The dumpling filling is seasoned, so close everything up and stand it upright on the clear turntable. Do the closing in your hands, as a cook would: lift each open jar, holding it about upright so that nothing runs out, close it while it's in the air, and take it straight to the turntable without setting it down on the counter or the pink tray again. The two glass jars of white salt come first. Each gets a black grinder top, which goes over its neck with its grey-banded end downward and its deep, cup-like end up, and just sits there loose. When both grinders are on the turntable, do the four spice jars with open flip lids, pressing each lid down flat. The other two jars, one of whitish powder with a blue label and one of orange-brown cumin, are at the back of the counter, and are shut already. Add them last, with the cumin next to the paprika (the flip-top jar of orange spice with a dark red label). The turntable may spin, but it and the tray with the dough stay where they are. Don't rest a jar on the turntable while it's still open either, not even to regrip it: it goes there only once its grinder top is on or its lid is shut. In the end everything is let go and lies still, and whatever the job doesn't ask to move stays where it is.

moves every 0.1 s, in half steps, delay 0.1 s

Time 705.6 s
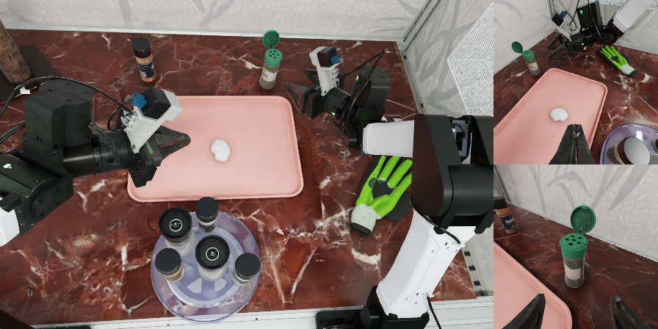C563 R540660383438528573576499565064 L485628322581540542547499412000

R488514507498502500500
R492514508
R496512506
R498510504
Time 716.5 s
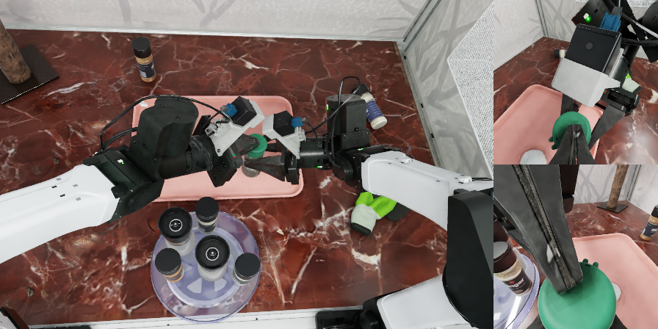C563 R511651327405531509509501600036 L515636326582538542545500411000

R498496498 L473490487490502510500
R498496498 L469486483490502510500
R499496488 L461482478492502510500
R499496478498494502490 L457480482494500506500
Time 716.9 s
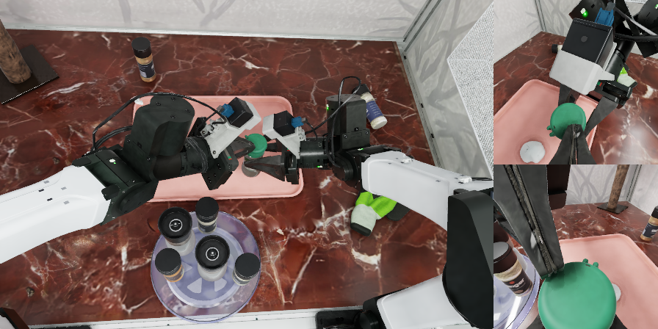C563 R511650327405531508509500600036 L512635323581542540545498411000

R500498466496492500490 L444480507494490506500
R498498452496490500490 L433480529494480508500
R499496444496490500490 L426486549492472510500
R498498450498492500490 L448490540494478508500
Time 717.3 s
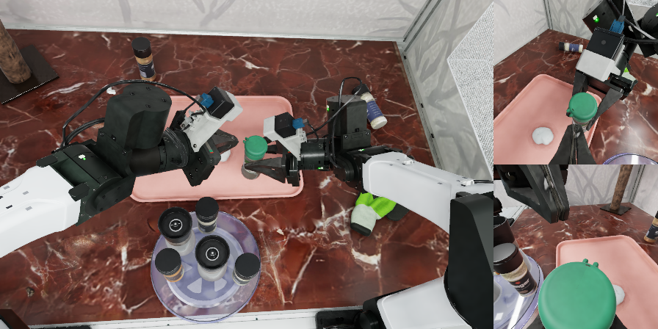C563 R511649325405530506507501600036 L503631324578545543550497413000

R499498446498490498490 L454496552494476508514
R497498438496488498490 L455504562494474506506
R497496426496486498490 L448512580492468508500
R499498436496488500490 L459516570492472508500
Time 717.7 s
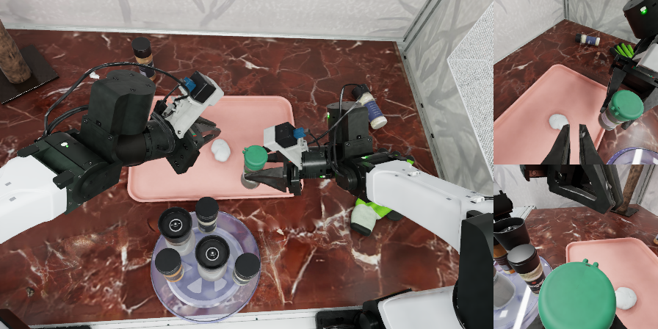C563 R510648319405530502503501600036 L496631331571549550560496420006

R499498430498486500490 L459526570490472510518
R498496424498484500490 L453528572488470509518
R496494410500482500490 L442526583488464509510
R497494428500486500490 L455520566492472508500
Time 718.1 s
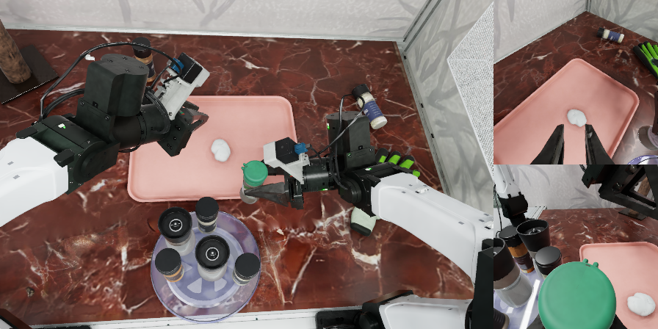C563 R509646310404529497497500600036 L489634340562554557570495429020

R493504436502488500490 L455522564492472508520
R487514439502488500490 L451526566490470508520
R483520433504488500490 L440528581490464510511
R486512453506492500490 L451524566492470508500
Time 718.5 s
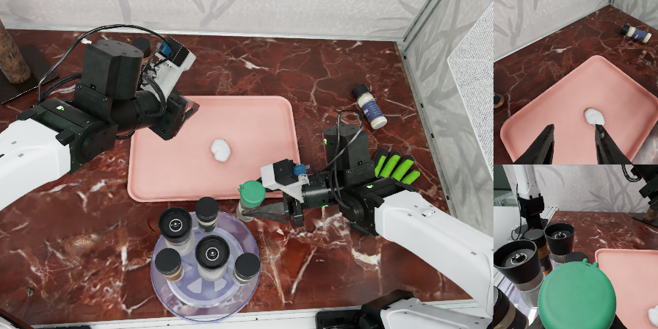C563 R508646300405528490489498599036 L482636348552559562579495439040

R489516479 L449526564490470508519
R488526497 L447526566490468508519
R488540501500504496490 L436530579490464510511
R490538502498504494490 L447528562492470508500
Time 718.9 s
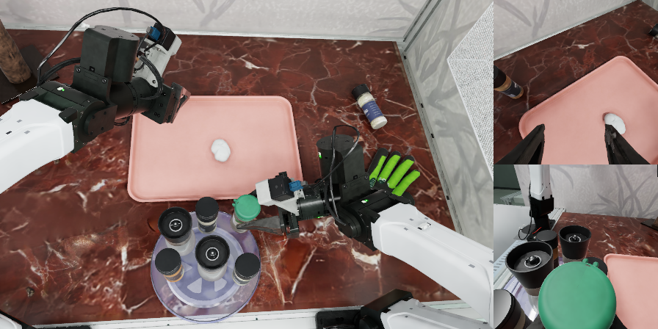C563 R506647296404526487485495599036 L475639357541563566587495450058

R492534502498506494490 L445532559490470510507
R492528498500504496490 L443532561490468510507
R492534494498504494490 L434532577490464510500
R494532496496504494490 L441530559492470508500
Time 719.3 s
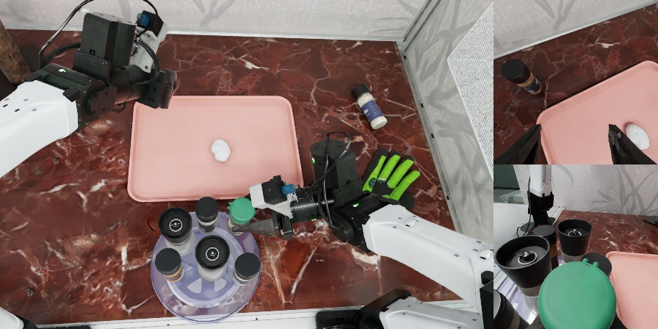C563 R504650295405527487485496599036 L468642366530567568593497463065

R496528496498504494490 L441534555490470508500
R498524496 L447534554492472508500
R498526494 L451530560494472506500
R498526494498502496490 L451532554494474506500
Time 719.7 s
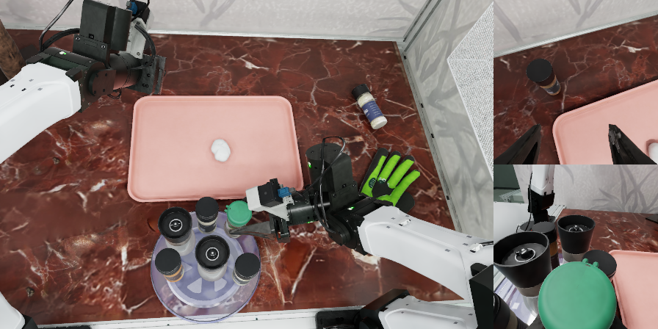C563 R503652295405527486485497599036 L461645374519569569597498475066

R498524494496502496490 L456530542492478506500
R500522494496502494490 L466524538494482506500
R500518492 L472522535496484504500
R502518492 L477524531498486504500
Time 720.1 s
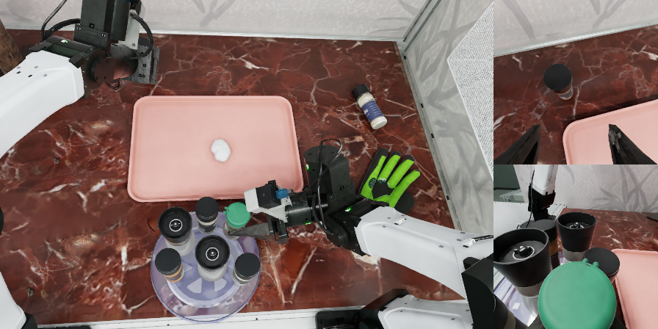C563 R503654295405527486485497599036 L456647379512571570599500483066

R502518490496502494490 L477526529496488502500
R502520490496502494490 L477524529498488502500
R502520490496500494490 L479520531498490502500
R502520490496500494490 L479520529498490502500
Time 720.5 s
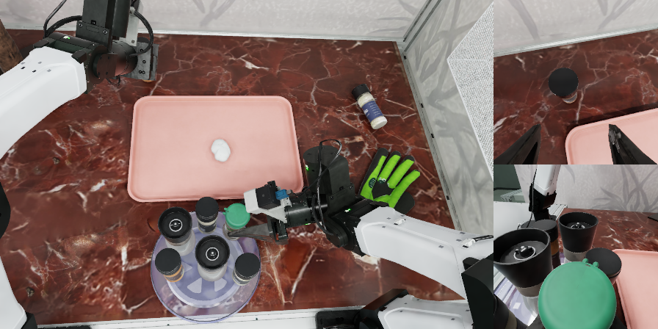C563 R502654294405527485484497599036 L455648382510571570599500486066

R502518490496502494490 L483520525498492502500
R502518490496502494490 L483520519498492502500
R502518490 L485520515498492502500
R504518492 L487520515498494504500
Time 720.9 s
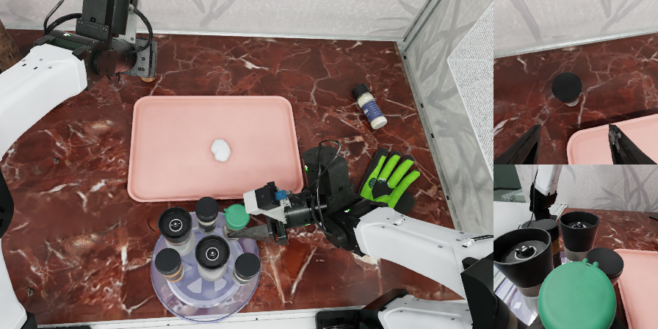C563 R502654294405527485484498599036 L454648384509571570599499487066

R504514496 L485520513498494504500
R502510498 L487518513498494504500
R502506498 L487516511498494502500
R500504498 L492508508
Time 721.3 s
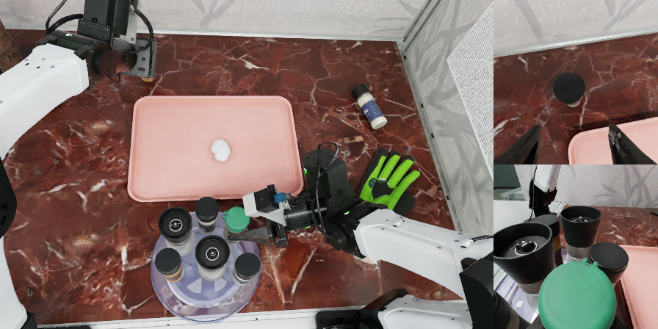C563 R503656293405529486485499599036 L453650385508571570599500489066

L494502504
hold
hold
hold
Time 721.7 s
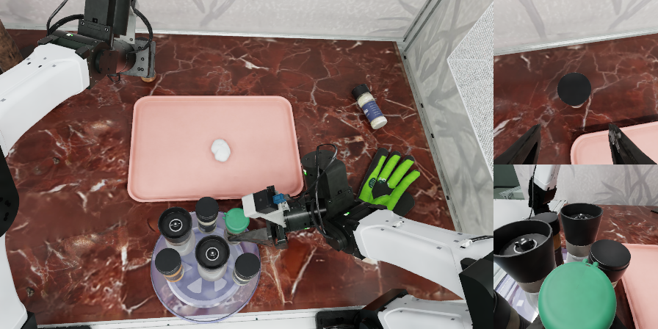C563 R503656293405529486485500599036 L452651385506572569600501491066

R502508500506494504490 L505512524504504498500
R504518500510490508490 L508524548508506498500
R502530500506492506490 L509546564508504498500
R500532500504496504490 L511562567504504500500
R500516502504498504490 L510548549
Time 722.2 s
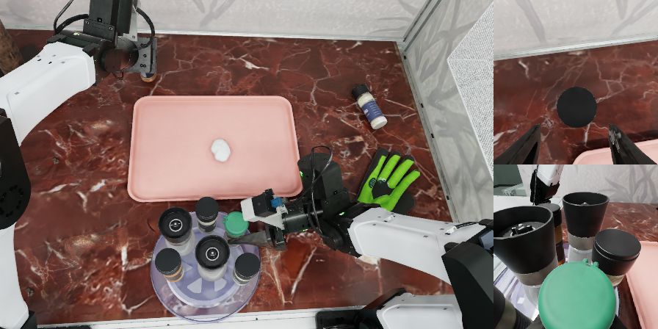C563 R503661292406530483483500598036 L452656392506571571600500492066

R498508504504498504490 L510538539
R500508504 L506530532502504500500
R500502502500500502516 L505518524
R502496502500500502516 L503516512500504500500
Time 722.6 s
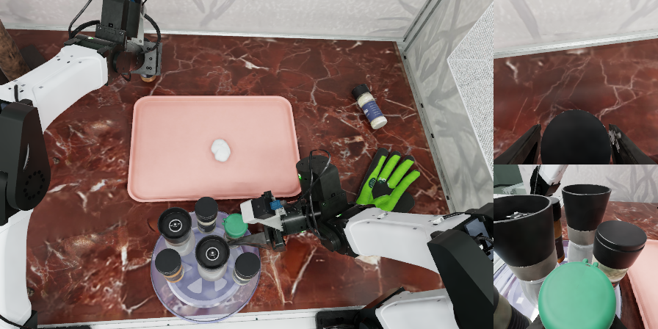C563 R503662292406529483482499598036 L453663398505571570600501492066

R504502500496500500515 L504512500
R506508498 L504506498
R522498499492508498500 L506506498
R538490500488516495500 L506506498
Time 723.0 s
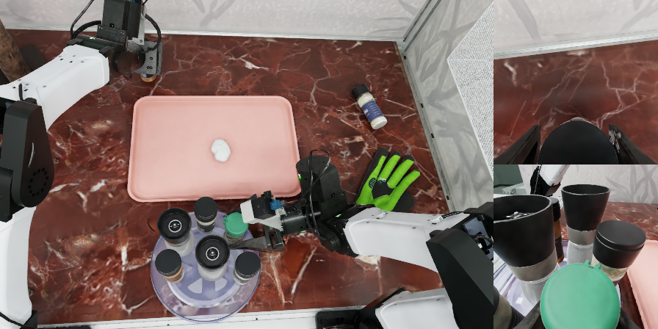C563 R503663292406529483482499598051 L452664399505571570600501493066

R558474503486524495500 L506506498
R562468503488528495500 L506506498
R552480498484522495500 L504506498
R540488494484516495500 L504504500
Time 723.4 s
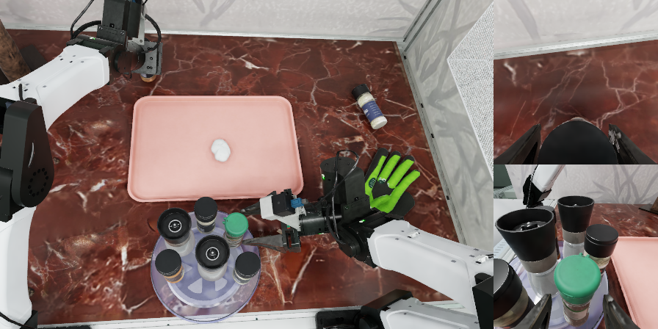C563 R510656294404529495494498600051 L453664399505571570600501492066

R532492496486510495500 L502506500
R528488497490508498500 L500506500
R524484499494506500500 L500506500
R518480501496504502500 L498506498
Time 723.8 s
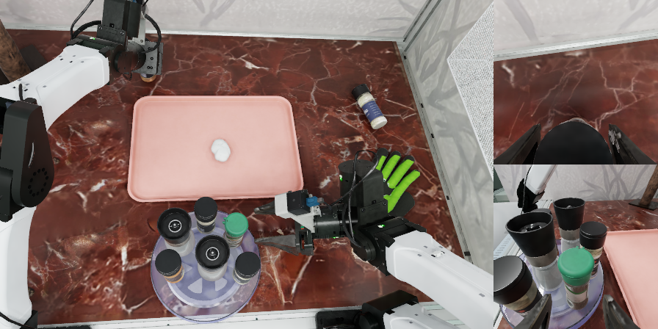C563 R515655294405530500501502600051 L453664399506571570600501491066

R514478503500502504500 L498504498
R508478502 L498504498
R508478506 L500504498
R506476508506498504500 L500504498
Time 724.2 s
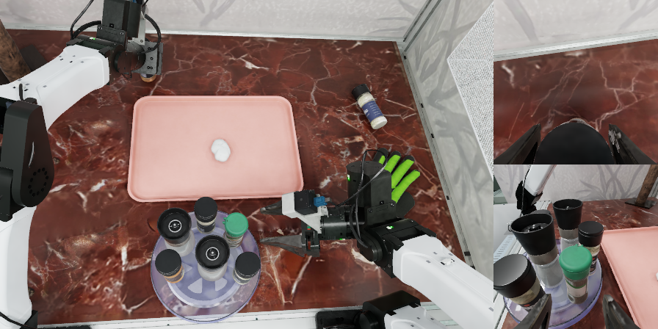C563 R518653293405530502503503600051 L453665399506571570600501491066

R507472512508500504500 L500504498
R506476510508498502500 L500504498
R504480506 L500504498
R502484506
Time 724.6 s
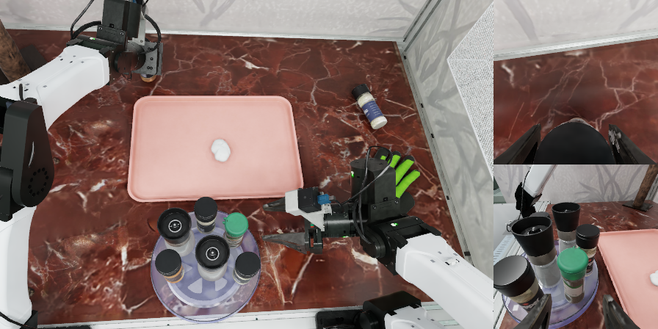C563 R518651295405530503503500600051 L453665399506571570600501491066

R502490502
R502488504
R502488504
R500490504
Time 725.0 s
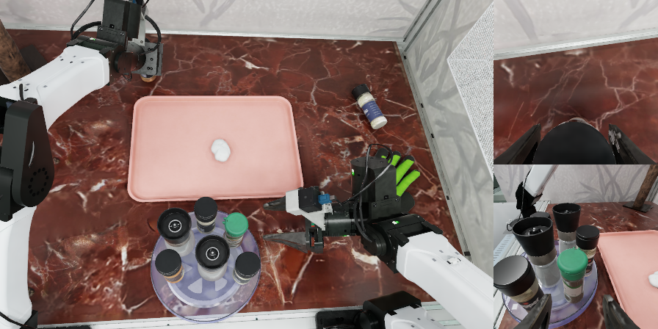C563 R519651295405530503503499600051 L453665399506571570600501491066

R500494502
hold
hold
hold
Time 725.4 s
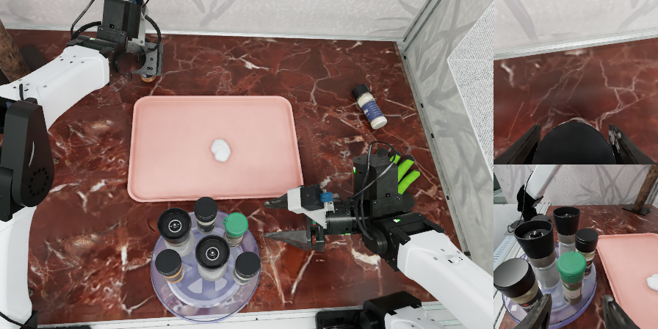C563 R519650295404529503502498600051 L453665399506571570600501491066

hold
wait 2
R502504506498504498500 L500500500498500500460
R504508510496506496500 L500500500498500500460
R507512516494508492500 L500500500500500500460
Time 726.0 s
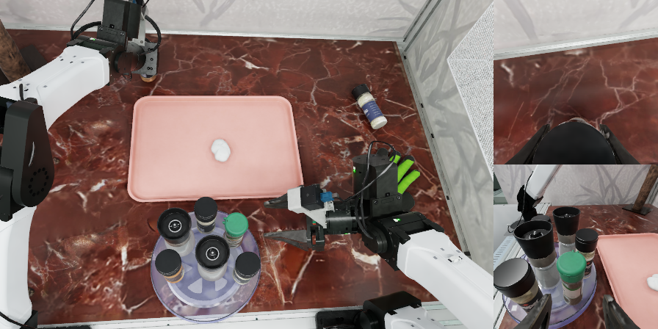C563 R519650295404529503502499600051 L453665399506571570600501491043

R509514520492510490500 L500498500500500500463
R513516525493514486500 L500500500500500500463
R515520525493514484500 L500500500500500500463
R519522529491516482500 L500500498498500500490
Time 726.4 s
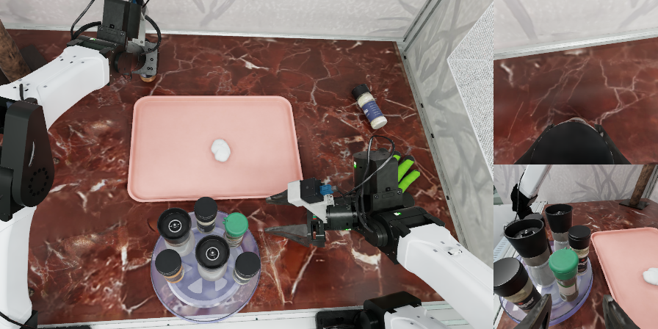C563 R520650298405532505506502600051 L453665399506571570600501490038

R522522535489518479500 L498502496
R526522539489520477500 L498472494
R528524539489520475500 L496442492
R523522527491514480500 L496444492
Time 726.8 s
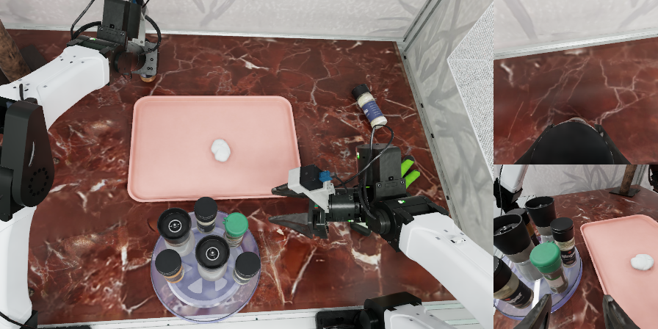C563 R522652303409539511514506599051 L453665398506572569600501490038

R525524527489514479500 L496416494502498500490
R529524529487516477500 L496390498506496500490
R527522527489516479500 L496382502510496498490
R531522529489516477500 L511380482512494499490
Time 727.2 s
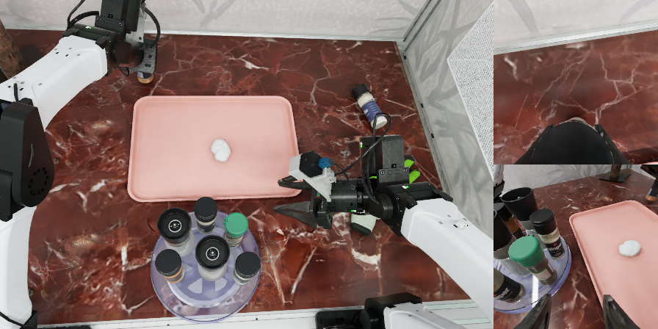C563 R526653308413547515521509597051 L453661397505576565600502490038

R533524532487516475500 L522392455510492498490
R534522536487518475500 L529392437510490498490
R538522538487518473500 L537386428512490499490
R540524536485520473500 L542386426514490497490
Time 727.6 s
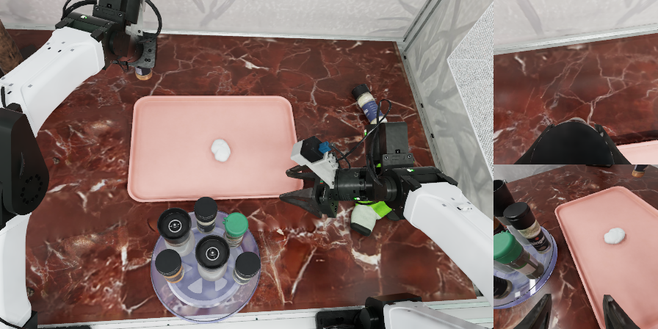C563 R530654314419555519530512595051 L454654391503577564600502493038

R542524538481522473500 L536394426514490497490
R533522526485516477500 L519414445514490499490
R537522526483518477500 L515420443514490499490
R541522528483520475500 L517422437512490499490
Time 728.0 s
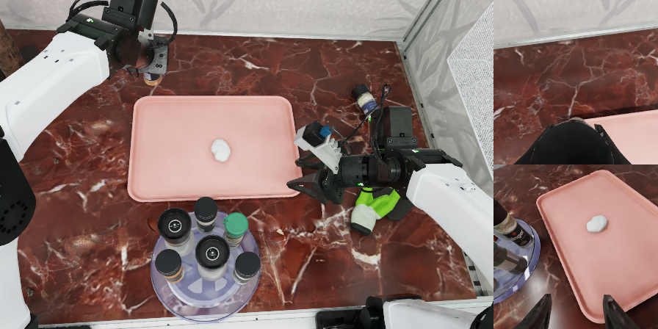C563 R534655321426564522538513592051 L461645381502576565600502494038

R548522536481522473500 L522418423512490499490
R541520528483518475500 L523416439514492497490
R543522530483520475500 L521416435514492497490
R545522530481520473500 L515422431514492497490
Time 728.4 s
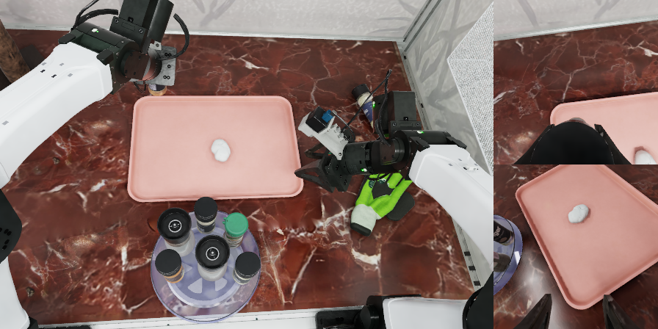C563 R539656327434572524546513588051 L466640371501576565600503495038

R552522539479524471500 L516428417510490498490
R545520530483520475500 L509432434510492498490
R547520528483520475500 L513430433512492497490
R549522526481522473500 L509434428512492497490
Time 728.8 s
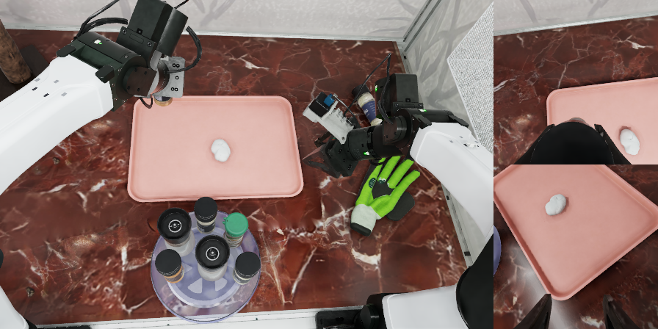C563 R545657334444579525555513583051 L471635360500576565600504495038

R556522537479524471500 L508436414510492498490
R547520526483520475500 L505438430510492498490
R549520526483520473500 L505438430510492496490
R551520524481522473500 L501442426510492498490
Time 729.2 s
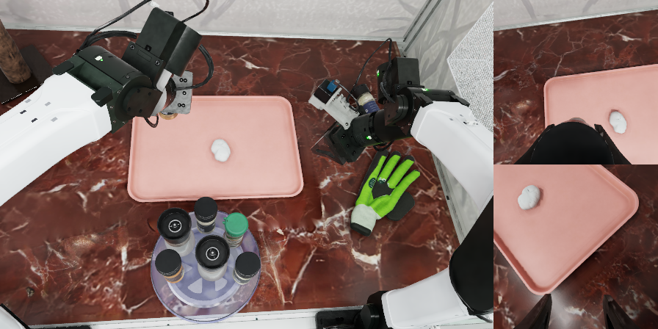C563 R551658340455586524563512577051 L474631350500575566600504495038

R556518537479524469500 L502444412510492498490
R549518526483520475500 L499448428510492498490
R551520522483520473500 L497446428510492496490
R553520521481522473500 L493448426510492498490
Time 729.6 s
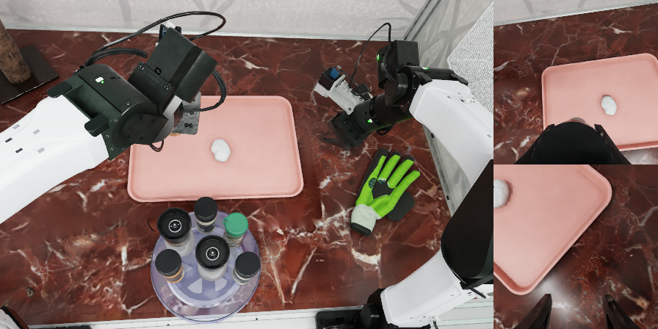C563 R557659347466591523570509571051 L478627338501575566600504495038

R559520533479524469500 L492450412510492498490
R549518522483520475500 L491454428510494498490
R549520516483520475500 L487454427510494498490
R551520514483522473500 L486456425510492498490
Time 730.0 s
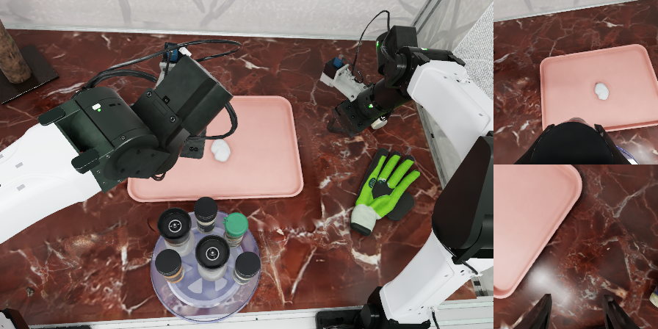C563 R563660354477595520576505564051 L481624327501575566600504494038

R557518529483524471500 L484458413510494498490
R547518520485520475500 L485460429508494498490
R547518514485518475500 L479460431510494498490
R548518510483520475500 L477462429510494498490
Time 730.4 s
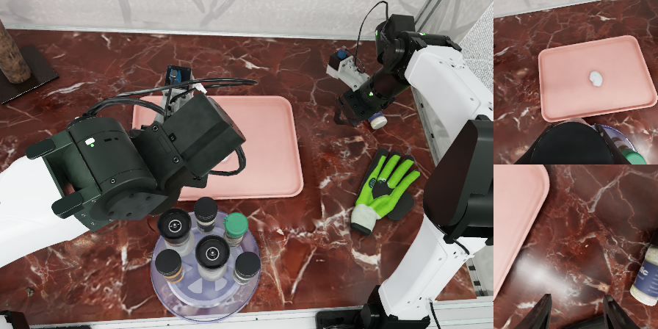C563 R568661360487598518582500558051 L483621315502575566600504492038

R553518521483520473500 L478458417510496496490
R543518512487518477500 L477462433510496496490
R544520508485518477500 L471468435510494496490
R544520506485518477500 L469474430510496498490
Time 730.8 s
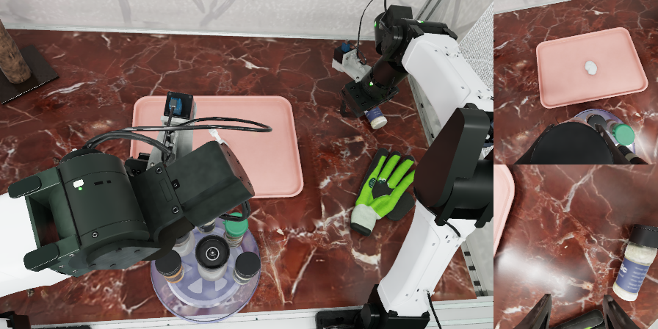C563 R573662365497599515585495552051 L484618304504574567599504489038

R547518518487518475500 L470474416510498498490
R540518506487516479500 L471474439510498496490
R538518502487516479500 L467478442510496496490
R538518502487516479500 L467484440510496494490
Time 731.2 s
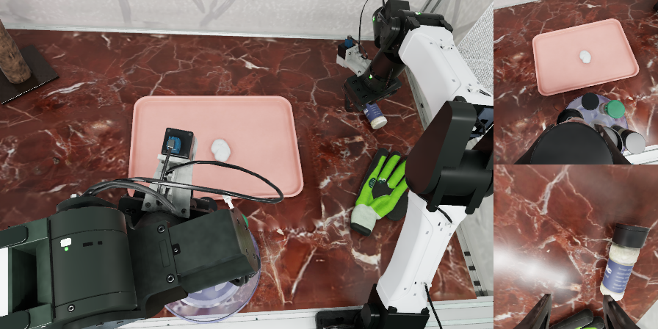C563 R577663369504599512588491546051 L485617292508574567599503486038

R542518510489516477500 L472488423510500494490
R536518504489514481500 L473486443510498494490
R534520498489512481500 L474494451508496494490
R534518498489512481500 L478506451508494494490
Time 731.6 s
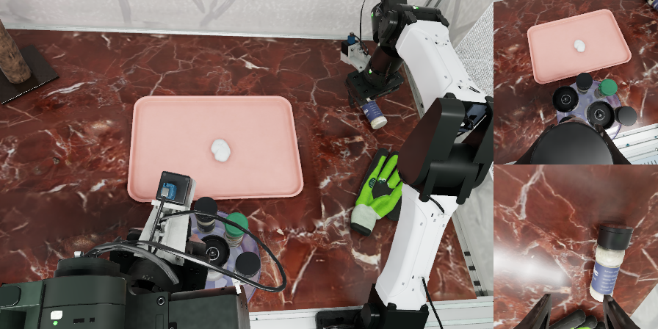C563 R581664372511599510590486542051 L485619279511574566598501482038

R536518504491514480500 L485516439508498494490
R532518502491512482500 L486512451508498494490
R530520497491512484500 L490524465508488492490
R530518495491510484500 L495540472508482492490
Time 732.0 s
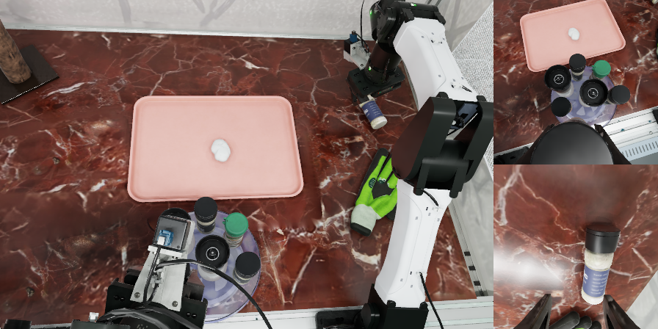C563 R584665375516598509591482538051 L486623269515575565598499480038

R530518499491512484500 L500556466508478494490
R526516497491510486500 L499542474508482494490
R526518495491510486500 L494544490508476492490
R526520493491508486500 L488552501508470492490
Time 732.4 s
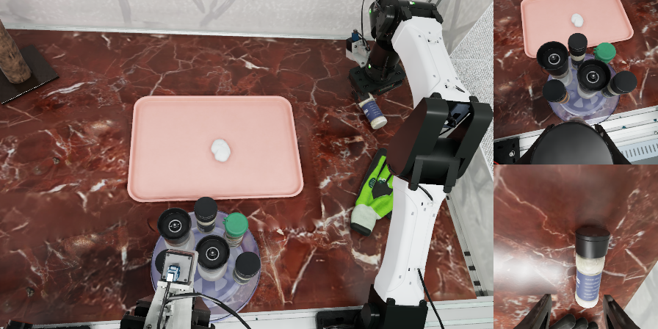C563 R586666377519598508591479536051 L487633263509575566599499487038

R526518495491508486500 L486560505508468496490
R524516495493508486500 L489558514508476496490
R520514493493506488500 L491544520506484496490
R519512489493506488500 L491530522506492494490
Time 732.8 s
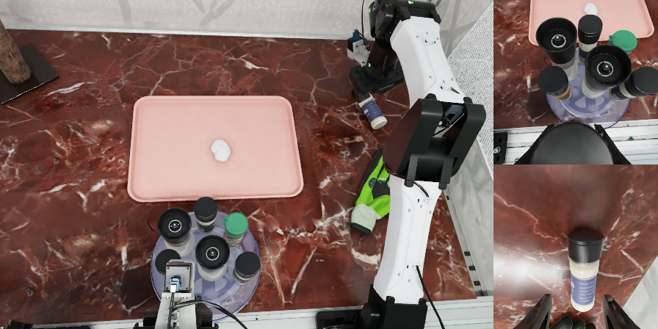C563 R587667378522597507591477534051 L487644262500574568600500500038

R518512493494506490500 L493522524506494496490
R516512493494506490500 L493518522506496498490
R516514493492504490500 L493514520506498500490
R516514491492504490500 L491506518506500502490
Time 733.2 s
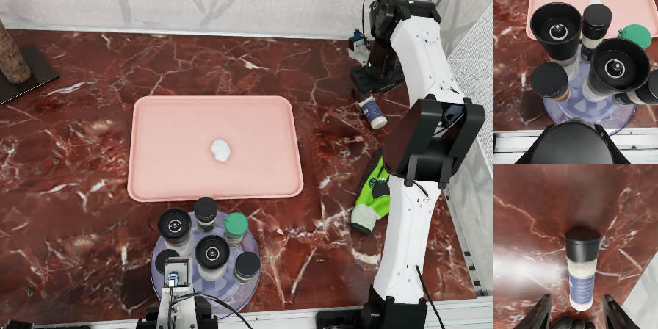C563 R588666378522597507591476533051 L487649264500574567600497504038

R514512493494504490500 L487504517506500504490
R514510491494504492500 L483502517508500506490
R512510493494502492500 L481504521508500508490
R512508493494502492500 L479504521508502510490
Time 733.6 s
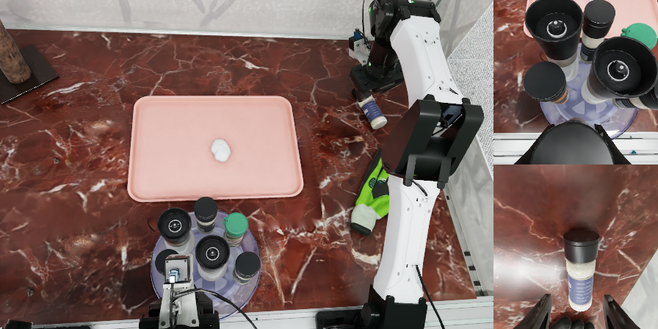C563 R588666379523597507591476533051 L487651266500574567600496505038

R512508493494502492500 L481500519508502508490
R512510493494502492500 L483496515508502508490
R512512493494502492500 L485492511508504506490
R512514491494502492500 L483490511508502506490
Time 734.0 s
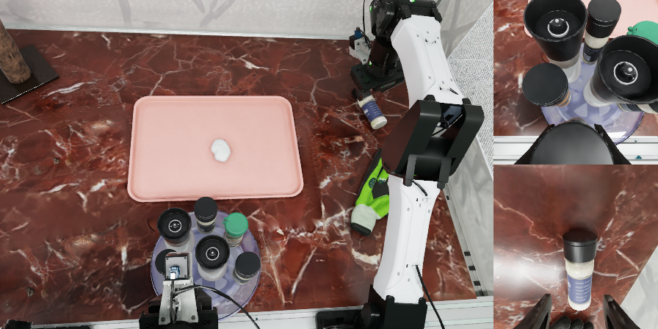C563 R588666379523597508591476533051 L487653267499574567600497505038

R510512490494502494500 L483490511508502506490
R508512492494502496500 L483490511508502506490
R504510494 L483488511508502506490
R502506496 L486488509506502506490
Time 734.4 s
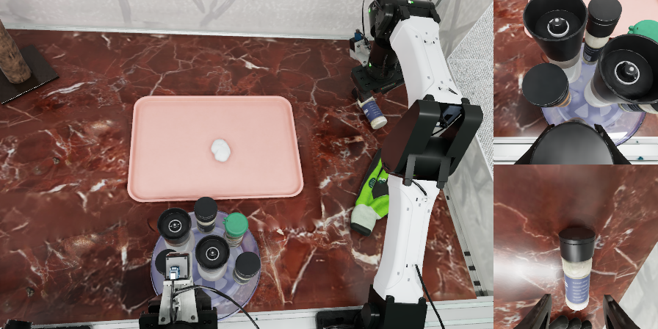C563 R589667378526596506591474533051 L486653267498574568600498505038

L490488508
R500494500 L494490506
R500494502 L496492502
R500494504 L498494500
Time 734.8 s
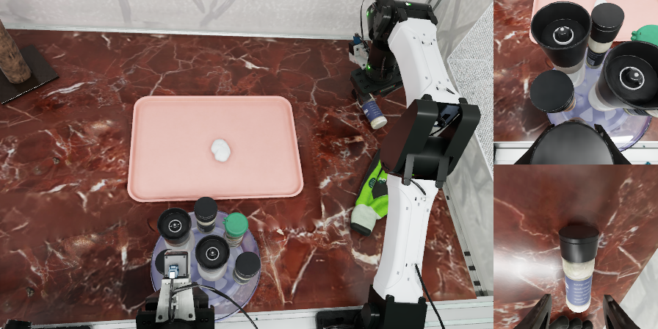C563 R589668378526596504591474533051 L485652268496572569600501504038

R500494502
R500494502
R500494502
R500494502
R498494502
R498494502
R498494502
R498494502
R498496502
R498494502
R498496502
R498496502
R498496502
R498496502
R507520512506498498500 L510524498504504494490
R515546523512496499500 L518546499508508490490
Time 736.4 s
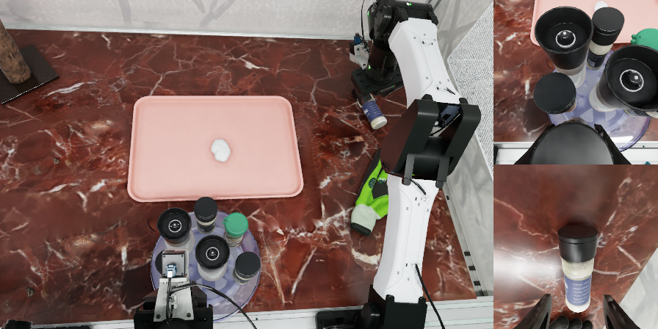C563 R590668378526596504591474533051 L484651268497572569600500504038

R517570513506496498500 L512558501506506492490
R522576507500496500500 L510554500504504496490
R518538511502498500500 L512536501
R510512508502500500500 L508526502502502500490
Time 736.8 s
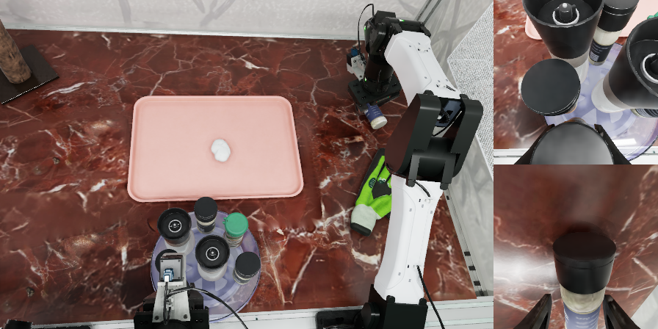C563 R592677378526596505591474533051 L484659268499571570600499503038

R502510500 L508510502502502502519
R500510498 L506498502502502502519
R500512498 L504500500504502504518
R500512498 L500506500504502504500
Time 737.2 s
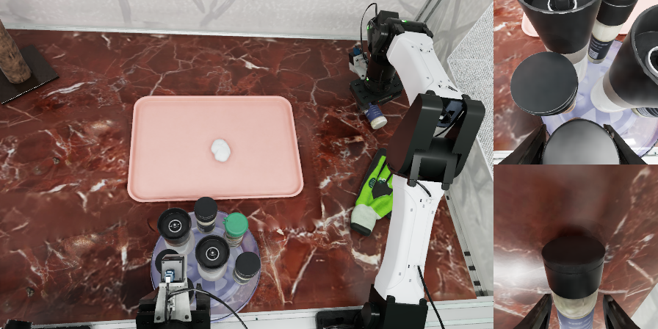C563 R593677378526596506591473532051 L484660268499571570600498503055

R500512498 L498486490
R498510498 L497466482502502504500
R498510498 L496442468502506504500
R500510498 L494430464500506504500
